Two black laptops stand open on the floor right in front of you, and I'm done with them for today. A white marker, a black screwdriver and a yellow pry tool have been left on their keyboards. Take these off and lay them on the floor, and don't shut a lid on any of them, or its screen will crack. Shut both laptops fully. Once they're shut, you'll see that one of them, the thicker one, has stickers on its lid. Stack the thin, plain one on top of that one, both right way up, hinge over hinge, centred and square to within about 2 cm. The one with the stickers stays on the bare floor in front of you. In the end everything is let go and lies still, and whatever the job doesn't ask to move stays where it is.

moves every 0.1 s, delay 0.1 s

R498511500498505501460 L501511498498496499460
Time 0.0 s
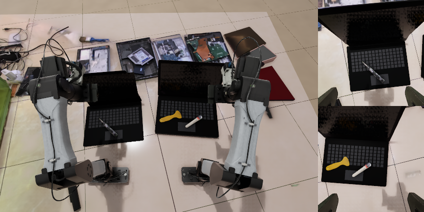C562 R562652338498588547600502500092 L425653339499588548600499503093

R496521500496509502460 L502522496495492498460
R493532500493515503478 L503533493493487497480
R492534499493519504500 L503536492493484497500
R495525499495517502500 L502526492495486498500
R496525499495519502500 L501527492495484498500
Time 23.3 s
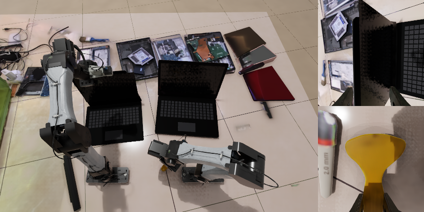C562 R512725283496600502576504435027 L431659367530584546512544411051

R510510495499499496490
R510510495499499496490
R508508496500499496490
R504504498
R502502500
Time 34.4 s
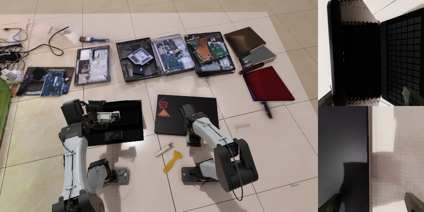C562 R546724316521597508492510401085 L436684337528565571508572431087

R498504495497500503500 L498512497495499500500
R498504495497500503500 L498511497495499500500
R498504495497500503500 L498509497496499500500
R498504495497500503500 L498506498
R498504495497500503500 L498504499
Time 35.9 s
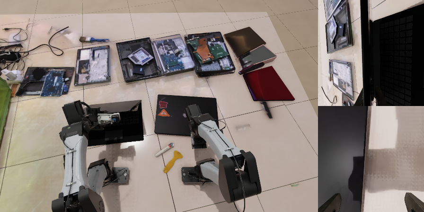C562 R551717314520597510505509401085 L435687336528569567509568427007

R516476510504478501500 L501499501501500500495
R522476510505475501500 L500499501501500500495
R523477511506472501500 L500500501501500500494
R527479511505470501500
R530480512505469500500
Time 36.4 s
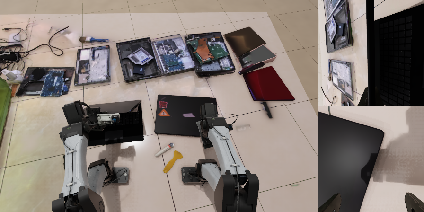C562 R562712314518597517526512404085 L436688336528568567509568427007

R531479514507467500500 L501494503503501500494
R531477516508466500500 L502488505505502500495
R531476516509465499500 L503483507507503500495
R531476517509465499500 L504478510509504500494
R529477517509464499500 L504474512510504499495
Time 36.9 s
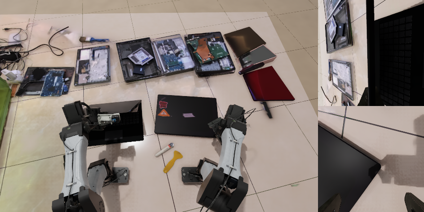C562 R578708315512596524551515415085 L436688336528568567509568427007

R527476517510465499500 L505469514511504499495
R525475517511465498500 L505464517512504499494
R523474516511466498500 L504460519512505499494
R525471514511467498500 L503454522511504500495
R528467513511468498500 L503448525511504500494
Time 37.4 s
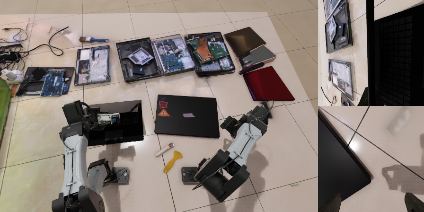C562 R589703318501595531576519438085 L435687336528569566509567426007

R531462513512469497500 L502442526511503500495
R532459513513469497500 L501438527511502500495
R531457512513469497500 L501429525512501500495
R530456512513469496500 L500421524513501501495
R520466512513477495500 L502425522517501501494
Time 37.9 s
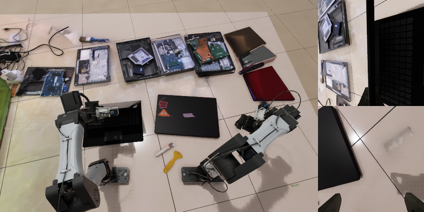C562 R602691319489593534591523466085 L434683338528577557511556418007

R511478511512485495500 L504431524521503501495
R510474507510484498500 L506421523523505501495
R509476506509488499500 L506422523523505501495
R511480508509491497500 L507425523524506501495
R504486508508495498500 L509431523525506500495
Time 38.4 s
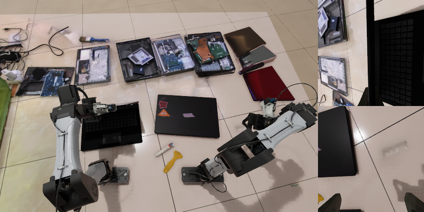C562 R606686319485592536596523481085 L433679339525580555513554417007

R511476507509490499500 L510422521523506499495
R510477506508491499500 L510423520523506499495
R511481507509493498500 L510426520524507500495
R504487506508496499500 L510432521525507500494
R503488506508497499500 L511425519523506499494
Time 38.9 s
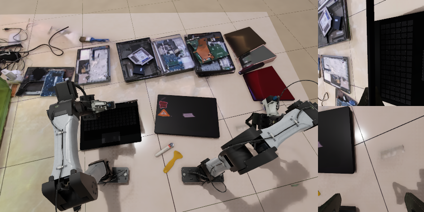C562 R608683320483591537597522490085 L432675339524580555513554417007

R503488506507498500500 L511426519523506499495
R502488506507499500500 L511428519524507499495
R502491505506499500500 L511425518524507499495
R500494504504499500500 L511428517523507499494
R500496502 L512431517524507499495
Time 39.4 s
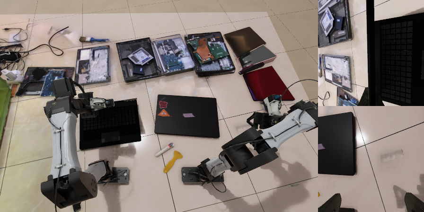C562 R609680321483589542597522493085 L432671340524581554513552416007

L512429517524507499495
L512431517524507499495
L512430517524506499494
L512429516524506499494
L512431515523506499494
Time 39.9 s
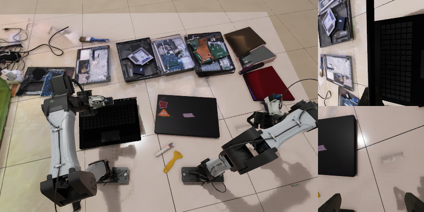C562 R608680321483589543597522493085 L432668340524580554513553416007

L512430515523507499495
L512430515523507499494
L512429515523506499495
L512429514524506499495
L512430514524506499495
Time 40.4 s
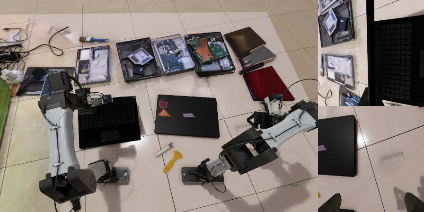C562 R608680321483589543597522493085 L431664340524581554513552416007

L512432513522506499495
L511433512520506499494
L511436512521506499495
L512439513522506499494
L512440513523506499495
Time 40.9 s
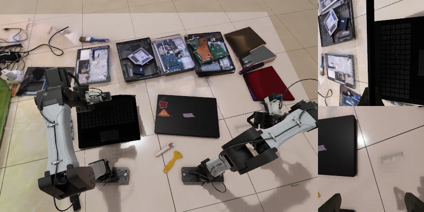C562 R608680321483589543597522493085 L431662340524582552514550415007

L512441513523506499494
L512441512523506499494
L512441512523506499495
L513444511522506499494
L513451508519506498494
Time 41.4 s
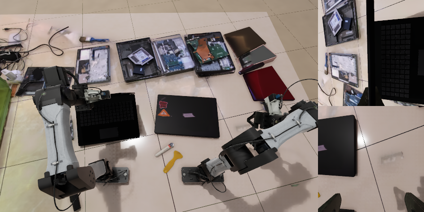C562 R608680321483589543597522493085 L431657343523579557512556418007

L513461503515505498495
L511472500511504498495
L508484500506503498494
L503493502503502499494
L499498503
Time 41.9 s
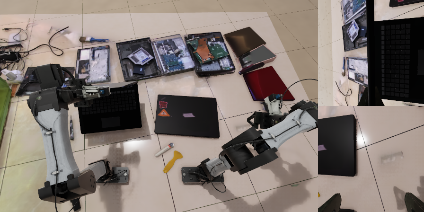C562 R608680321483589542597522493085 L435647343528570566510566426007

L498500502
L497500502
L497501502
L505500502
L514500501
L527500499499501500494
L537500496
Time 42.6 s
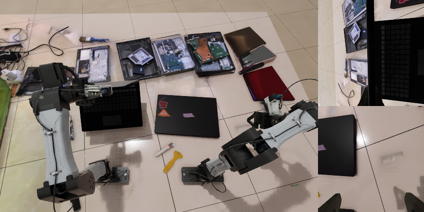C562 R608680321483589542597522493085 L439646345529570566506567426007

L541501493498499498495
L540501492499497498495
L536503493499495500494
L531507495498493502495
L527510497497492503495
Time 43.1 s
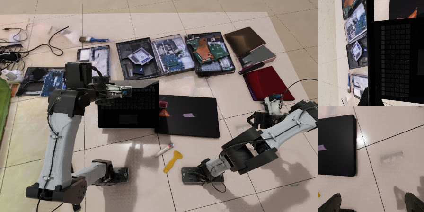C562 R608680321483589542597522493085 L462643342539567563501568427007

L524511500497490504495
L523510504498489505495
L524509508499489505495
L525507511500489505494
L525502512502489505495
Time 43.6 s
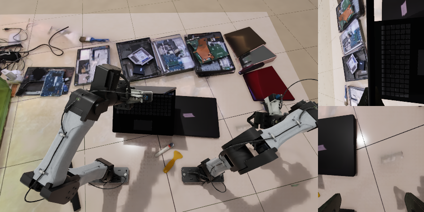C562 R608680321483589542597522493085 L479646338542570558498564424007

L525496513504488505495
L525493514506488505495
L525493515506488504495
L524495515506488505495
L524496515506488505494
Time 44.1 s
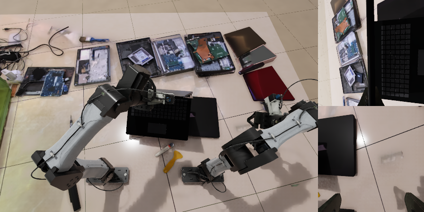C562 R608680321483589542597522493085 L499646336545572553494562422007

L524496515507488506495
L524496516507488506495
L524495516508488505494
L523495515508487505495
L523495515508487506494
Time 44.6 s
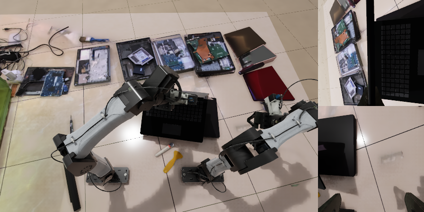C562 R608680321483589542597522493085 L519646336548572551491561421007

L523495516508487506495
L520495517509488506495
L508495518510487505495
L502494518510487505494
L498493519510486506495
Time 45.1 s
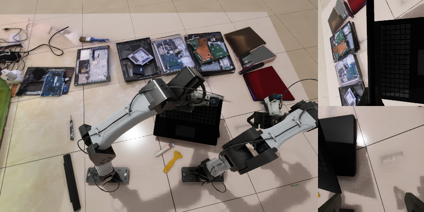C562 R608680321483589542597522493085 L534646334549573548489560420007

L499492520511486506495
L498493520511487506495
L495494519511487505495
L491495518510487506495
L490495518510487506494
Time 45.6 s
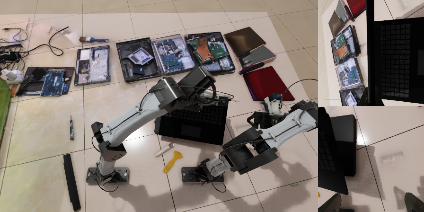C562 R608680321483589542597522493085 L541645334549573548489560421007

L490495519511487506494
L490494519511487506495
L490494519511487506494
L487494519511487505494
L484495520511486505495
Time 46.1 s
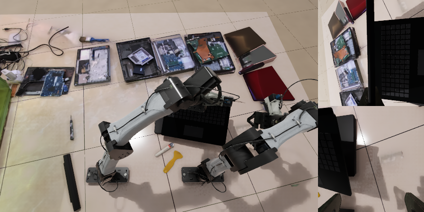C562 R608680321483589542597522493085 L544645334549573548488560421007

L482495520510486506495
L481495520511486506495
L482495520511487506495
L481495520511487506495
L481496519510487506495
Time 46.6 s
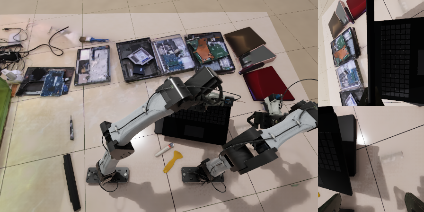C562 R608680321483589542597522493085 L544645334548573549489560421007

L483496518510488505494
L484496516509490505495
L486497514508492505495
L487497512507493505495
L489498510506494504495
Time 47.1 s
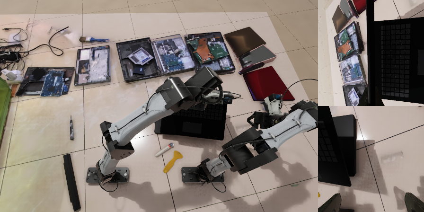C562 R608680321483589542597522493085 L542645337544571555493564423007

L491498508505495503495
L492499506503497503494
L495497503503498501495
L497495502
L497496500
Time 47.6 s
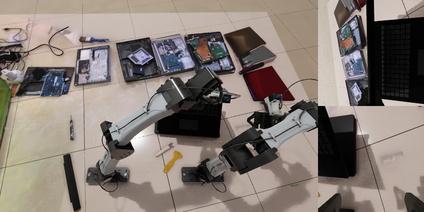C562 R608680321483589542597522493085 L540646339539571559493566425007

L497494499
L497493499
L498492499
L498492499
L497496498
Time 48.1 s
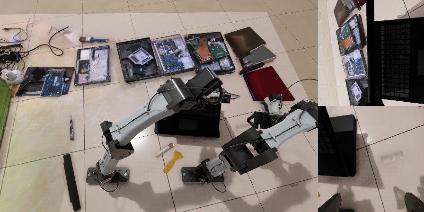C562 R608680321483589542597522493085 L540646339539571559493566425007

L497502497
L497512496
L497521494499499501495
L499534497497500504495
L500543501496500507495
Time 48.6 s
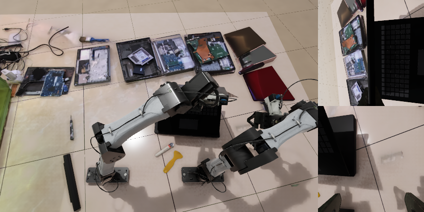C562 R608680321483589542597522493085 L538649338540569561495568427007

L501548506497501508495
L502555508497501509494
L503556507496502510494
L504559507495502510494
L504561508496502509494
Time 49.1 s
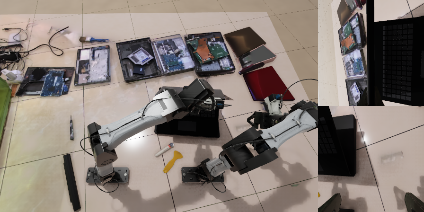C562 R608680321483589542597522493085 L538655339541566563497570429008

L503564508496502508494
L503565507495501507494
L503564505495501507494
L502562503495501506494
L502554501494501506494
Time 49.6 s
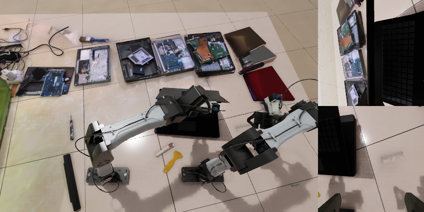C562 R608680321483589542597522493085 L538667342541563566497573432008

L502551500494502506494
L502549499494502506494
L502551498494501506494
L502548498493501505494
L502546497493501505494
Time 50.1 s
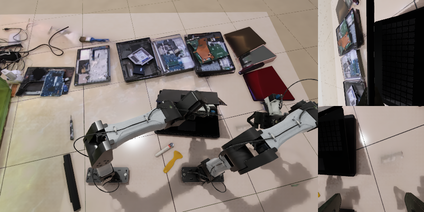C562 R608680321483589542597522493085 L538673343541562567497574433008

L502545497493501504494
L503544497493501503494
L503543496493501503494
L503541496493501503494
L503537496493501503494
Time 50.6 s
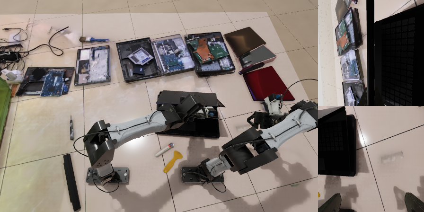C562 R608680321483589542597522493085 L538678344541561568497575434008

L503534496493501503494
L502533496493501503494
L502532496493501503494
L502532497492501503494
L502531496492501503494
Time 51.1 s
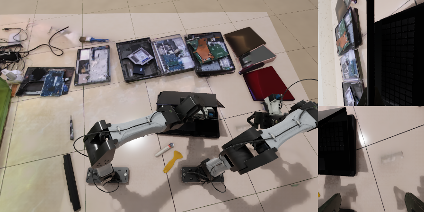C562 R608680321483589542597522493085 L538679344541561568497575434008

L503530496493501503494
L503529495493501503494
L503527496493501503494
L503525496493501503494
L501521496494501503494
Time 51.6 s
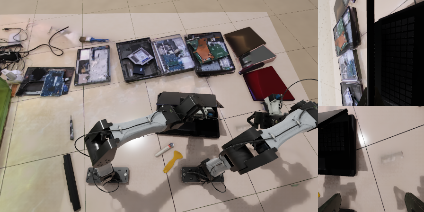C562 R608680321483589542597522493085 L538682345540563567498573432008

L502513494496502502494
L502509493498502502494
L502509494498502502494
L502509494498502502540
L502509494498502502540
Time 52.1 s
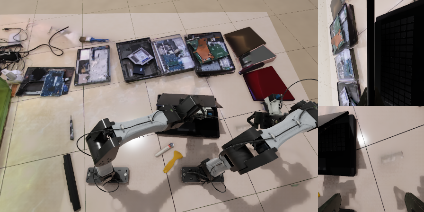C562 R608680321483589542597522493085 L538683345541563566500573431022

L500510494498503504540
L497511497498503505517
L497510498498502505508
L497509499499502504500
L498507500500502503500
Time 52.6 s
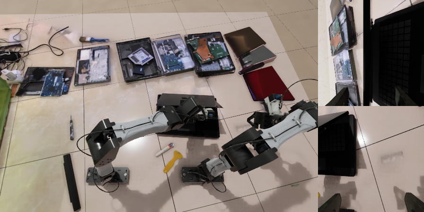C562 R608680321483589542597522493085 L539684343541564565499572430063

L499506500500501503500
L496514490495501503500
L494521480491500503500
L493528470487499503500
L495527464484498501500
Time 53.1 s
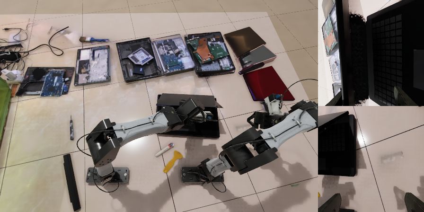C562 R608680321483589542597522493085 L537688340538569562494568427063

L496524465484498499500
L497530462482498499500
L497533461481499499500
L498532463482499499500
L499537466480499499500
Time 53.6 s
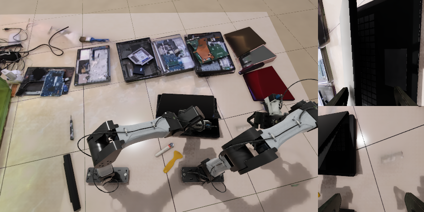C562 R608680321483589542597522493085 L536699329536579549495554416063

L499541469480499500500
L499543473480500500500
L499535478484500501500
L500530482486500500500
L500526487487499500500
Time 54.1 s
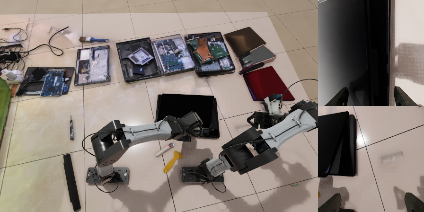C562 R608680321483589542597522493085 L535710322535587534494539408063

L500526489488499500500
L501525489488500500500
L500521491490499499500
L500518492491499499500
L499516493492499499500
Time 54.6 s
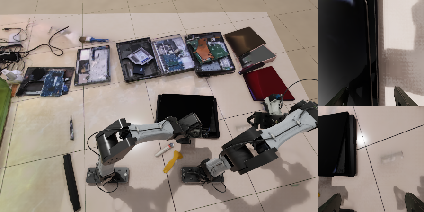C562 R608680321483589542597522493085 L535717319536590526493530405063

L499517495492499500500
L498517495492498500500
L498515496494498500500
L498511497495498500500
L498509498496498500500
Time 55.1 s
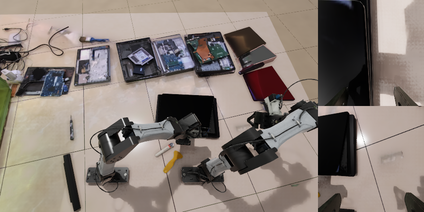C562 R608680321483589542597522493085 L536720318536591521493525404063

L498508498496498500500
L498508499497498501500
L498508499497498501500
L498507499498498501500
L498505500
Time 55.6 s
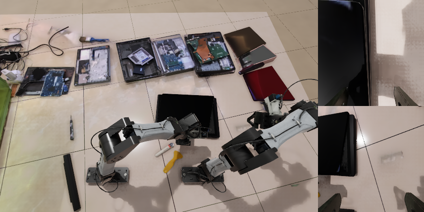C562 R608680321483589542597522493085 L536720318536591520494524403063

L498505500
L498505500
L495494499
L493483497
L487467494
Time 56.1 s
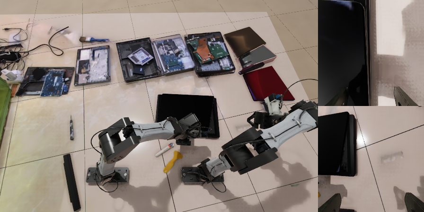C562 R608680321483589542597522493085 L535720317535592519494523403063

L482451492
L478439491502500495500
L475433490504500492500
L467437486504500493500
L462445483504500495500
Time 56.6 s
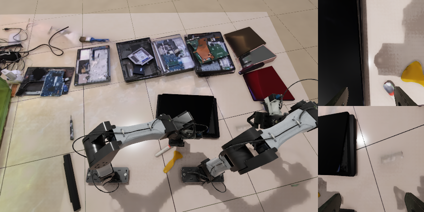C562 R608680321483589542597522493085 L522705311532593516494519402063

L460450482504500496500
L459451482504500496500
L474463490504500495500
L489476497504500495500
L496489500503500498500
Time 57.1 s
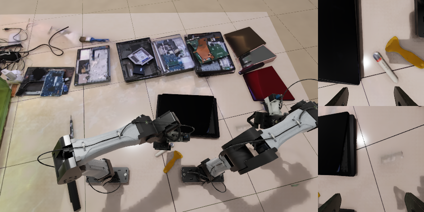C562 R608680321483589542597522493085 L509691304535592517494520402063

L497492501
L497491501
L497491501
L498491502503500498500
L499491502503500498500
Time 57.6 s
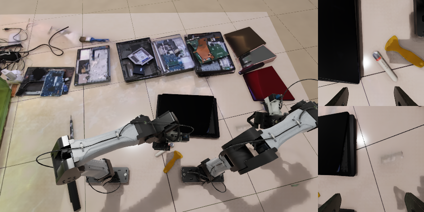C562 R608680321483589542597522493085 L509691304534592517494520402063

L499494502
L500497502
L500498501
hold
hold
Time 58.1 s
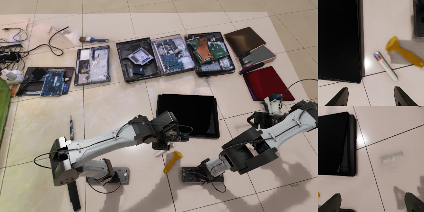C562 R608680321483589542597522493085 L508689304535592518495521402063

hold
hold
hold
hold
hold
